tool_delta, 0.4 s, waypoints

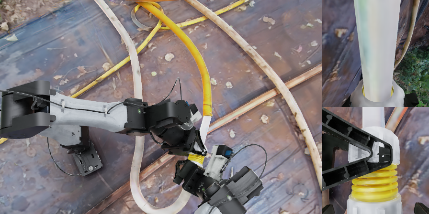R 84 875 75, -30 82 49, 78 50 -36, 89. L 102 883 129, 69 60 -40, 64 -77 -5, 46. Camera 1003, 0 96 29, 100 0 0

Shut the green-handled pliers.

R513524447486498489501 L500497501504502500455
